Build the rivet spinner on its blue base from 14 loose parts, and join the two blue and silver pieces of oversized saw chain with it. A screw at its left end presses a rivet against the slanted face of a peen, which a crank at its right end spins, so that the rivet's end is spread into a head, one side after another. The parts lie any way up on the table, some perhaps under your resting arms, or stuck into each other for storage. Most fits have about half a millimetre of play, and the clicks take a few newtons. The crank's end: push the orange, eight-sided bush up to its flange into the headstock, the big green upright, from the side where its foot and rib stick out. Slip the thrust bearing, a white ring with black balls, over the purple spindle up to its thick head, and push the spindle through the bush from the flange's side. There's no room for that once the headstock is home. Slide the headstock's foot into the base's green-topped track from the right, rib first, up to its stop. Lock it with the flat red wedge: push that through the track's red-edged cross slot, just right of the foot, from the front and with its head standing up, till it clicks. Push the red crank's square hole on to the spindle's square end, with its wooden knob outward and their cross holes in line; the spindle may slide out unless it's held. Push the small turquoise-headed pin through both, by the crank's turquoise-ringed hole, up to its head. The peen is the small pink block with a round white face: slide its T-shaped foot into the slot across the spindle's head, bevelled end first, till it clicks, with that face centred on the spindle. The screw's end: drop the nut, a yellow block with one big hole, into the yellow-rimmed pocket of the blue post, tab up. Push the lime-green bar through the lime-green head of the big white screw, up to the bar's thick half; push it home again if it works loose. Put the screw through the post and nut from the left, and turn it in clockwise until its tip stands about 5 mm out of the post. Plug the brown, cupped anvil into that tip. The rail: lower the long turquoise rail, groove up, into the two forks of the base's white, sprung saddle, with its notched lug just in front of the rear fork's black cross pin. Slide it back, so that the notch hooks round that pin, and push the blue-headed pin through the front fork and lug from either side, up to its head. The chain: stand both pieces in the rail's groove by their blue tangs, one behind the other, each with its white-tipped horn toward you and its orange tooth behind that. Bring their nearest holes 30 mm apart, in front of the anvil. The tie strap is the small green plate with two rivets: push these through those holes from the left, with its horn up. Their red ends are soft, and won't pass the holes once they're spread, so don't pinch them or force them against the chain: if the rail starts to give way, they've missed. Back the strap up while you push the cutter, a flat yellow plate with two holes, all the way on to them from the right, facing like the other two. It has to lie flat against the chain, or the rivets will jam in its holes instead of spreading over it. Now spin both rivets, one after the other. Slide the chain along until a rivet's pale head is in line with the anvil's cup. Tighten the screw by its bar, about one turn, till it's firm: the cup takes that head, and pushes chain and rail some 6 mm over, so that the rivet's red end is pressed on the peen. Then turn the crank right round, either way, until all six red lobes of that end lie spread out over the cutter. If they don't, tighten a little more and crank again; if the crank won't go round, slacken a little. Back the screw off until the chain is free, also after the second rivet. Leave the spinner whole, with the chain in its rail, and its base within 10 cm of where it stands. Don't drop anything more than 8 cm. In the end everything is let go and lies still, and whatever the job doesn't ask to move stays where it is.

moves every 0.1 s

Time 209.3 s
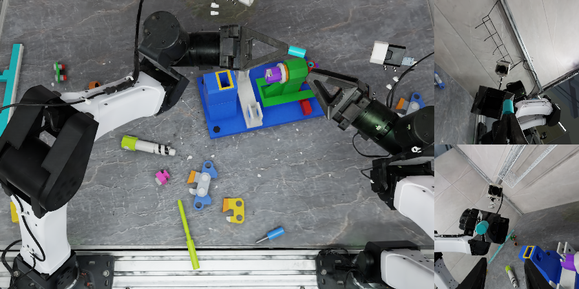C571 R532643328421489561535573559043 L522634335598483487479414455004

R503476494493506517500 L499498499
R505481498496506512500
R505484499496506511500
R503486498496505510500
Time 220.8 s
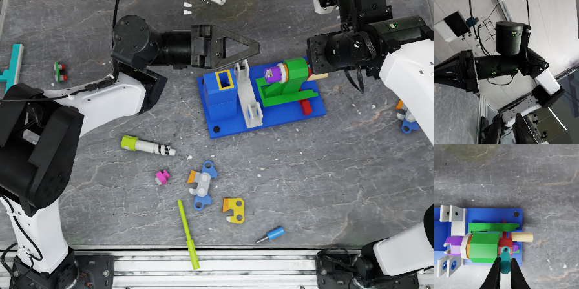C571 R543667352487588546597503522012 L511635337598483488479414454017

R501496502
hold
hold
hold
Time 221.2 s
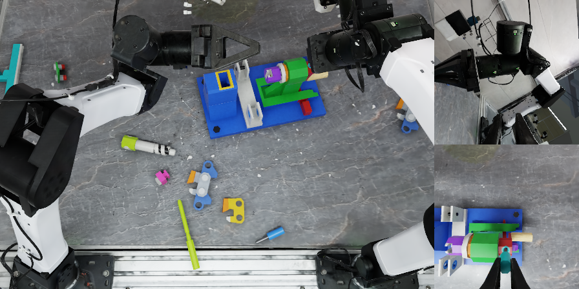C571 R543666353487588546597503522012 L511635337598483488479414454017

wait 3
R499502500
R499504500
R500504500
R500504500
R500504500
R500504500
R500504500
R500504500
R500504499
R500504499
R500503498
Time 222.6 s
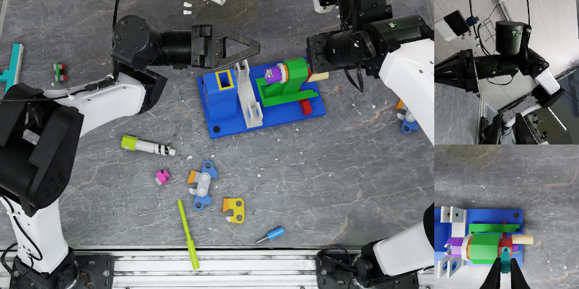C571 R543667353486588546597503522012 L511635337598483488479414454017

hold
hold
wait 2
R500503500500500500508
R499505500
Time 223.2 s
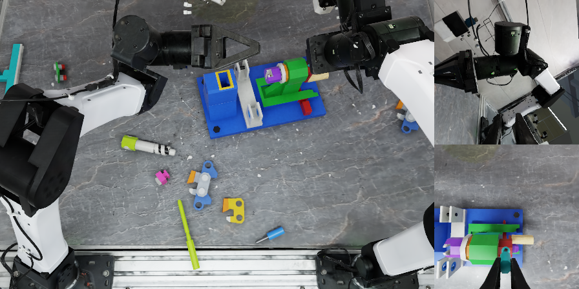C571 R543668353486588546597503522012 L511635337598483488479414454017

R499506500
R499506500
R500507500
R500506500
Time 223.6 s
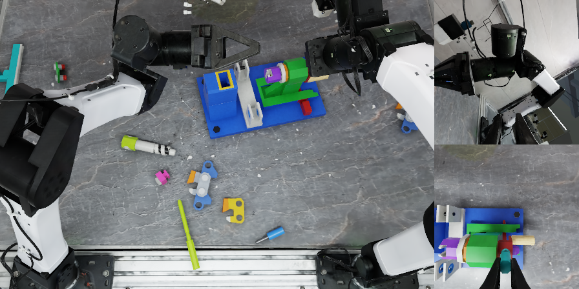C571 R543670353486588546597503522012 L511635337598483488479414454017

R500507500
R499507500
R499507500
R499507500
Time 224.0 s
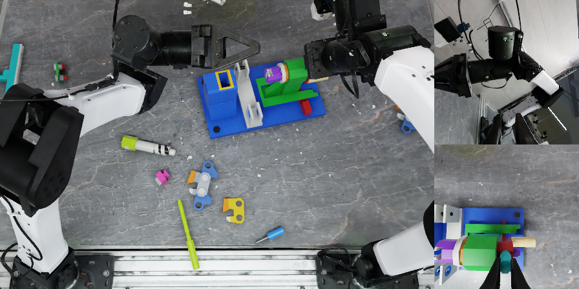C571 R543672353486588546597503522012 L511635337598483488479414454017

R499509500
R499509500
R499507500
R499506499
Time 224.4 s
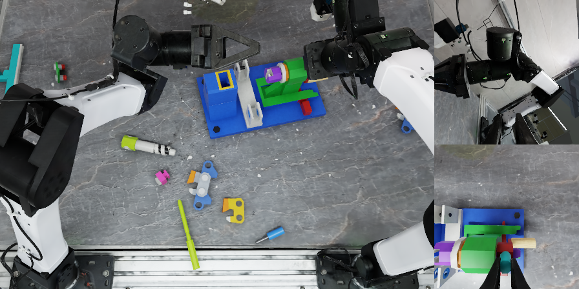C571 R543673353486587547597503522012 L511635337598483488479414454017

R499506499
R499506499
R499506499
R499506499
R499506499
R499506499
R500503499 L488506495499498505523
R500500499500500500500 L476512489498495510523
R500500499500500500523 L468513483498494513512
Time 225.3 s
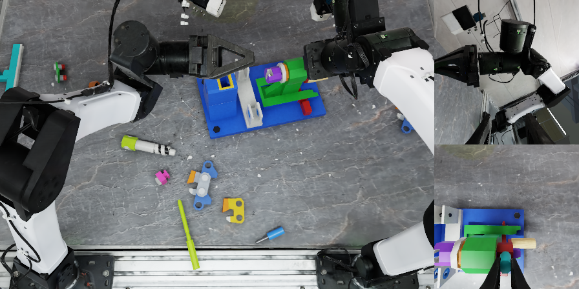C571 R543673353486587547597503522017 L508642335599489492487410459039

R500500500500500500523 L463500482502493512500
R500499500500500500514 L466496482504494511500
R500497501 L468504482501495513500
R501488495 L470512483499495514500
